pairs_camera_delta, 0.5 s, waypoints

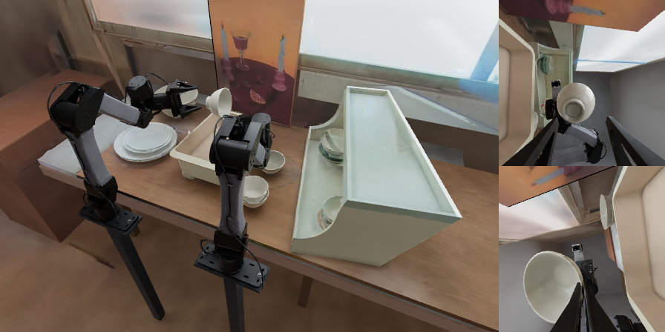R -78 -165 1087, -67 -54 50, -20 79 58, 5. L -184 -238 1088, 99 -10 -5, -11 -77 -63, 70. Camera 850, -1 -73 -68

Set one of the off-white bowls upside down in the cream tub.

R: position x=+0 y=-10 z=-10 rotation rx=+3.0 ry=+0.4 rz=-0.5 grip=-5 | L: position x=+0 y=+0 z=+0
